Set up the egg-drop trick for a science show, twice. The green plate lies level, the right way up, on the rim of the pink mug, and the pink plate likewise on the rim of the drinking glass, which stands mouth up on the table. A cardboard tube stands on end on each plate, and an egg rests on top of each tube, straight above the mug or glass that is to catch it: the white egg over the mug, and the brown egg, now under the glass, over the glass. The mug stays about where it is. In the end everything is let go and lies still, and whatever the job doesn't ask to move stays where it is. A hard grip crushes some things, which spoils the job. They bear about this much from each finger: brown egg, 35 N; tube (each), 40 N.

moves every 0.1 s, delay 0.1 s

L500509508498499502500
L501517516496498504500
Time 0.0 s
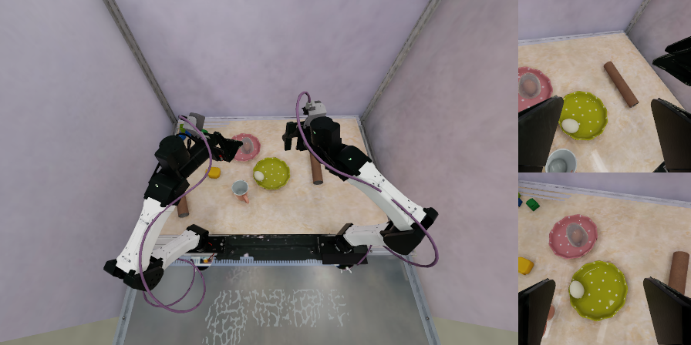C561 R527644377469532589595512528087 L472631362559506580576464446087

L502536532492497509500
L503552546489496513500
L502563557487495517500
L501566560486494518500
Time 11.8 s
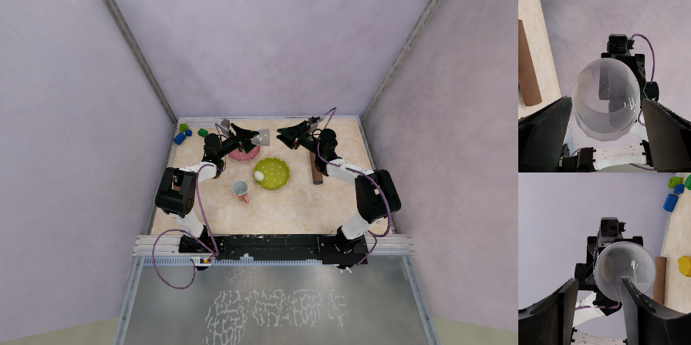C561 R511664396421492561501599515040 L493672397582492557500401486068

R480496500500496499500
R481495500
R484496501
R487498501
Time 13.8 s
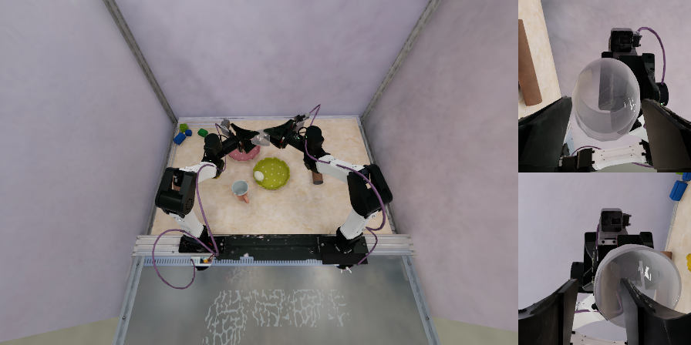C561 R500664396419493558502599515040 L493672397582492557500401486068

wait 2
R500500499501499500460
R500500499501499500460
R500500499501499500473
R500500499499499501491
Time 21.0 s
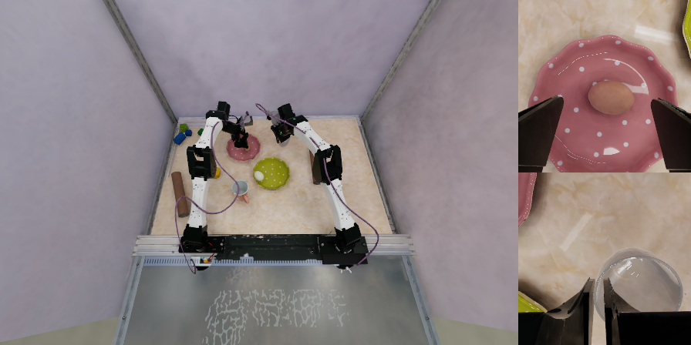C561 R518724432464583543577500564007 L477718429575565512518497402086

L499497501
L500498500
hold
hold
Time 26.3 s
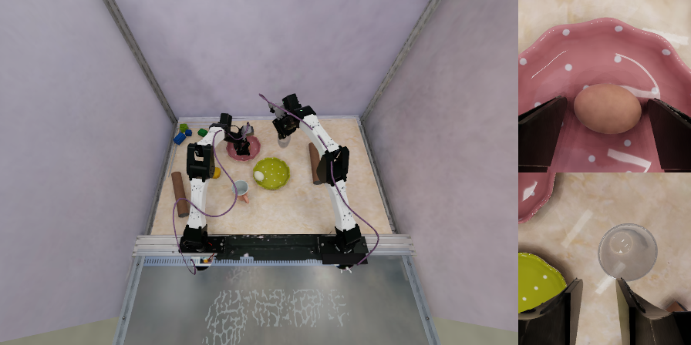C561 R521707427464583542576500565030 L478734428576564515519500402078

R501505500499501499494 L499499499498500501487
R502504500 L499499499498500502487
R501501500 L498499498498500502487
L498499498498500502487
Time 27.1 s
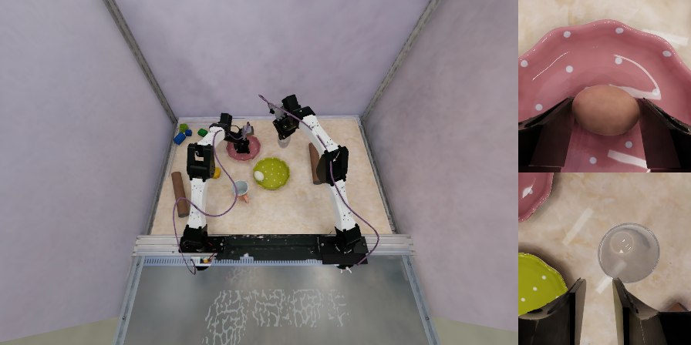C561 R521709427464584541576501565025 L478734428576563515519500402058

R498500498502495498500 L493460495498496503494
R495502497503491496500 L489445494500493503504
R489505495507481492500 L475430488504481504500
R484507493510472489500 L461414481508471507500
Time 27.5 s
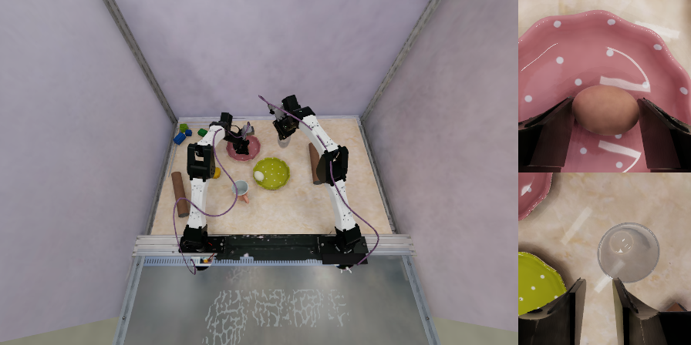C561 R522709426464584541574499567025 L475733423571570511524491403058

R477509490513464486500 L452401480514462506500
R473503491517459486500 L449390494522458505500
R472497494520457487500 L447397502525455502500
R473491497521456488500 L445410499523453500500
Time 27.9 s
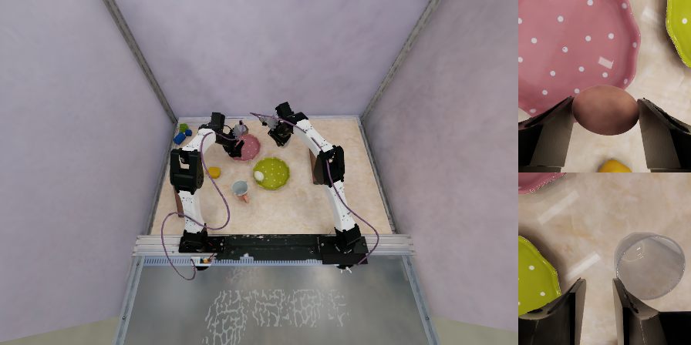C561 R516720421465588532547486587025 L463712410555576535554499416058

R474483499523456489500 L446421495522453496500
R473478500524455490500 L447422492522453494500
R472480498524455491500 L447419493525454491500
R471481497523455491500 L447415493528454490500
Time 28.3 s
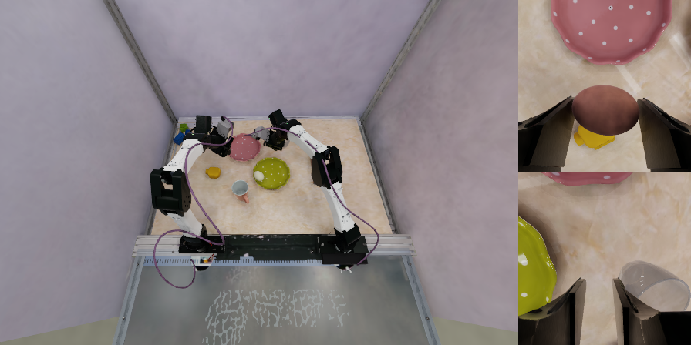C561 R511723419464588529507471595025 L448699403534573560584506446058

R470484496523455492500 L449417492529456488500
R469484496523454492500 L452420491529458487500
R469485495523454493500 L460430495527466488500
R468483495523453493500 L467440498525473490500
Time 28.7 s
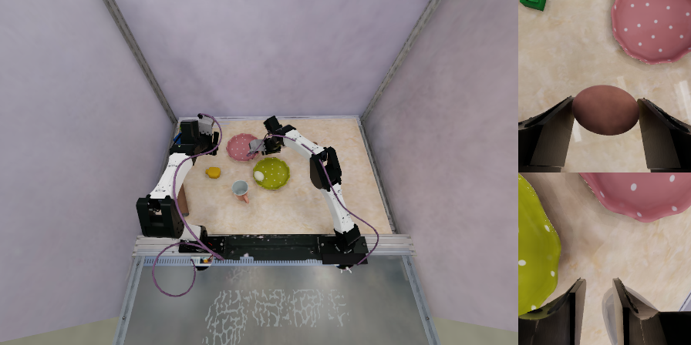C561 R506726417463589527471461588025 L437686397514562578597505478058

R468482494522455495500 L478452503520482493500
R467482494521456495500 L486461505517489496500
R471480494518463498500 L491464507516493497500
R474479495515469499500 L492464507516496498500
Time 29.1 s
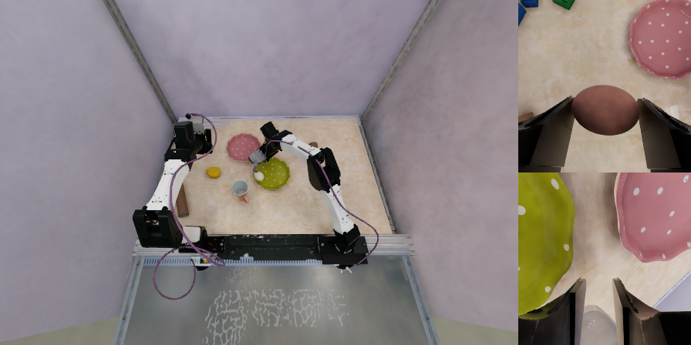C561 R500729415461589525434454560025 L432681396504556583600501495058

R480479495511478502500 L493464507516497499500
R485478497508485503500 L493463507516497499500
R487479496506490504500 L494465507515498500500
R488478496505493505500 L497472507512498500500
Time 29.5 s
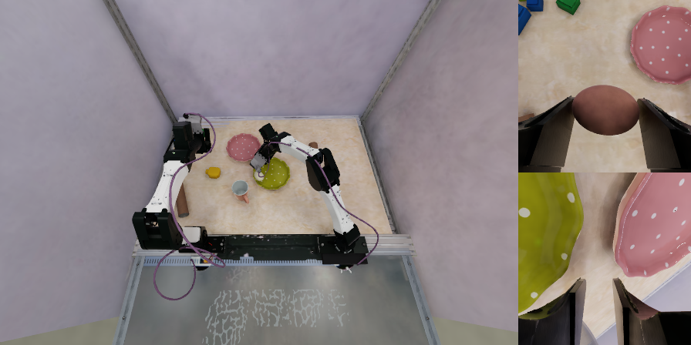C561 R498729415460588524425453547025 L431676396502550586600500497058

R489478496504494505500 L498483506507499500500
R490478495503495505500 L499494506503500500500
R490478497503496505500 L500499504
R492483498502497504500 L500501503
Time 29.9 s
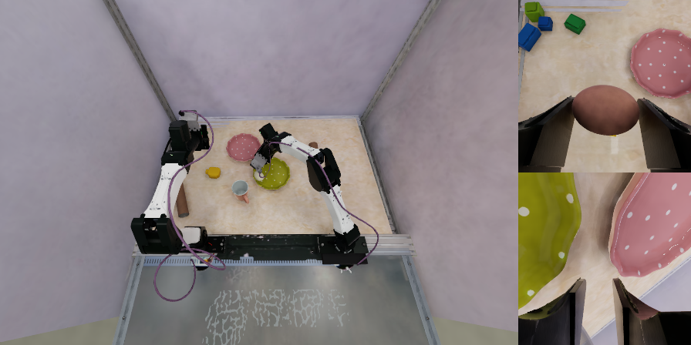C561 R496725415456586525425450543025 L430672397501544590600500498058

R495494498 L501502502
R499504498 L501503501
R502509499 L501503501
R502509499
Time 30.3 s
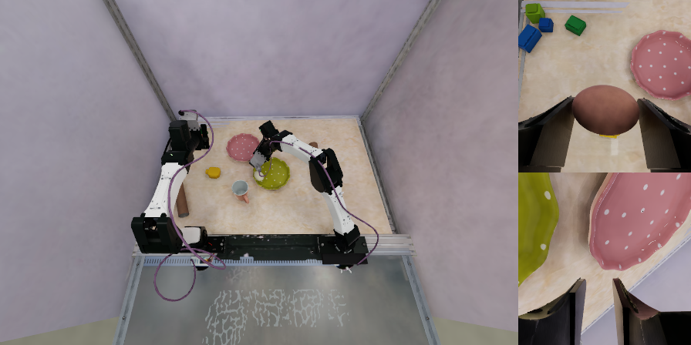C561 R494722414453585525426447541025 L430672398501544590600500498058

R503508499
R502508499
R502507500
R502506500
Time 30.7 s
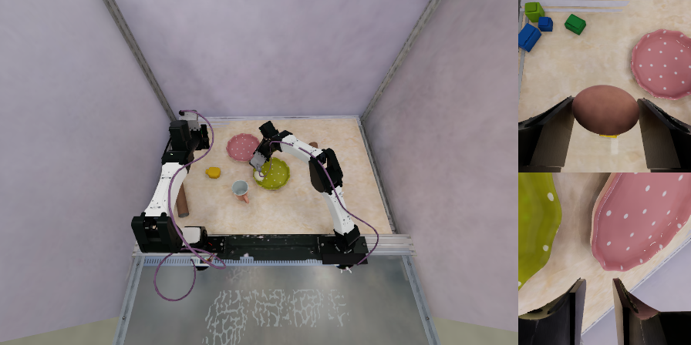C561 R494722414453585525426447541025 L430672398501545589600500498058

R501506500
R501506500
R501505500
R502505500
R501505500
R501505500
R501505500
R501504500
R501502501
hold
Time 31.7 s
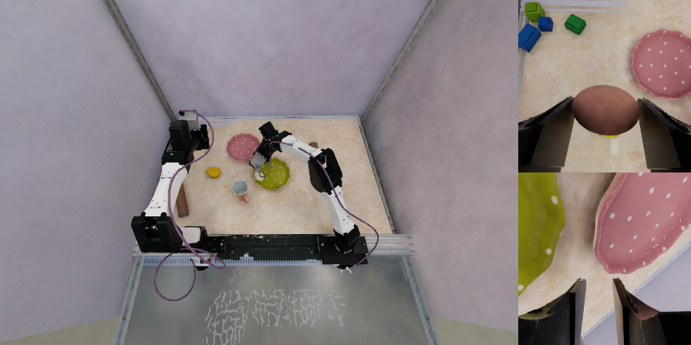C561 R494724414454585524425448542025 L430672398501545589600500498058

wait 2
R497506503
R493514505
R490519507 L500498500
R487517509 L500498500
R485509510503501502500 L500498500
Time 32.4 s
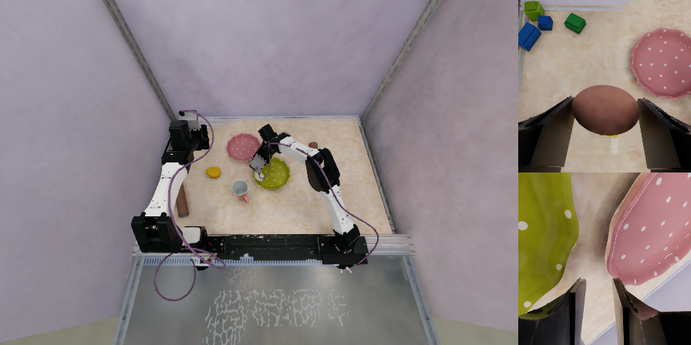C561 R494732414456587521424452543025 L430673398501545589600500498058

R485499510505501503500 L500498500
R486497510505502503500
R487500508504501502500
R487503508503501502500
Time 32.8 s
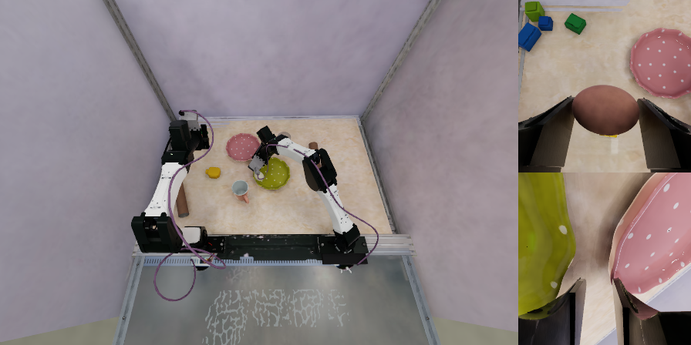C561 R492733415456587523424450542025 L430672398501545589600500499058

R489505506
R491506504
R492505504
R494503503
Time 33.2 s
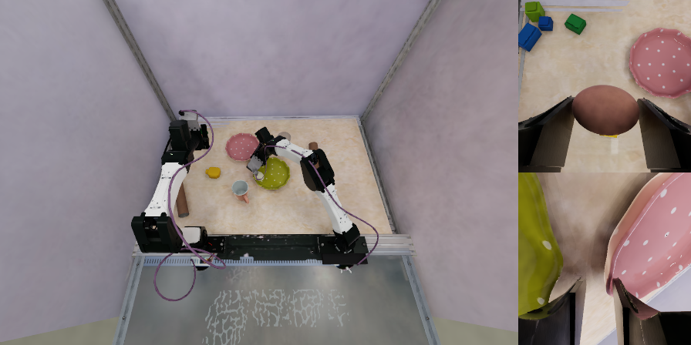C561 R490735417455586524425449541025 L430672398501545589600500499058

R495501503
R496499501
R496498501
R497498501
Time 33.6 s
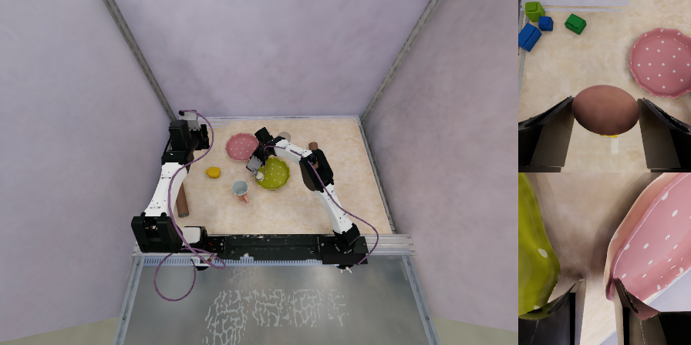C561 R489736417455586524425448541025 L430672398501545589600500498058

R497498501
R497498501
R498497501
R499497501
R500497501
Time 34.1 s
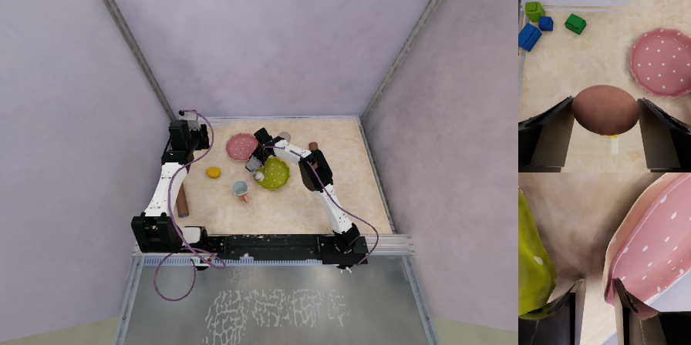C561 R489736417455586525425448542025 L430672398501545589600500498058

R500497501
R500497501
R500497501
hold
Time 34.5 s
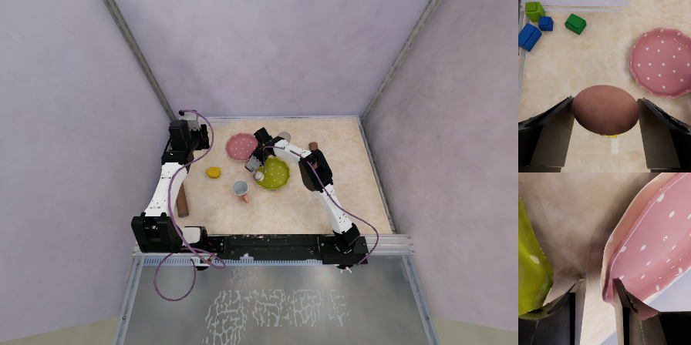C561 R488736417454585525426448542025 L430672398501545589600500498058

hold
hold
R499499500500500500475
R498499501500500500475
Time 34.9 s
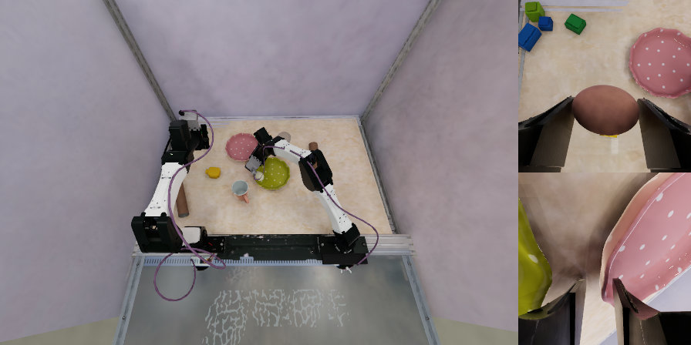C561 R488736417454585525426448542016 L430672398501545589600500498058

R498499501500500500485
R499502500499500500494
R499502500500499500494
R499502500500499500494
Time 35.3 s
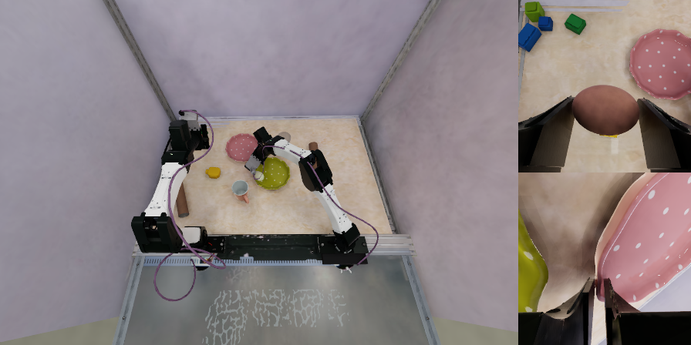C561 R488735418455586525426448543007 L430672398501545589600500498058

R499492500
R499481500
R499466500
R498452501
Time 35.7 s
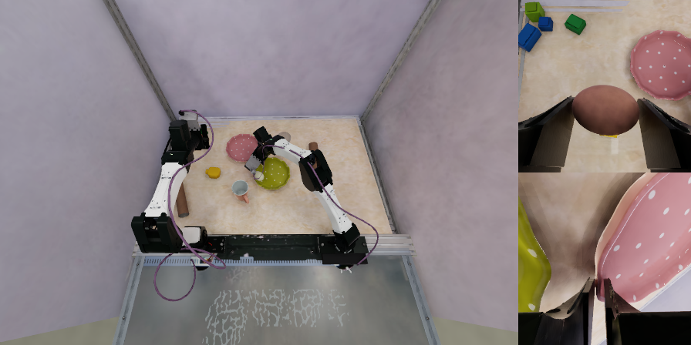C561 R489734416457587523425451544007 L430672398501545589600500498058

R496441500502503502494
R494432499504507503494
R495427492504519502494
R497423484503529501494
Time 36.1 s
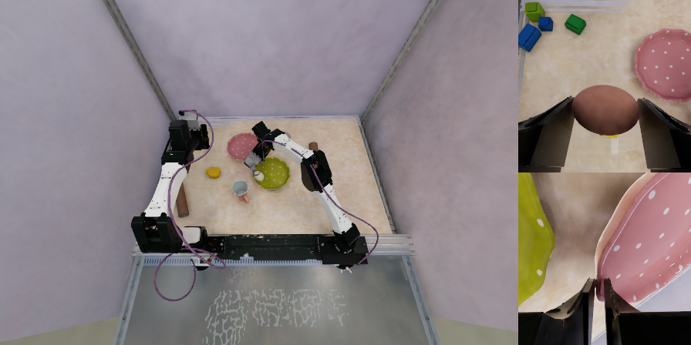C561 R491726414462590521425457551007 L430672398501545589600500498058

R508419482503538501494
R520415484505544502494
R539420493508548503494
R557424499509551502494
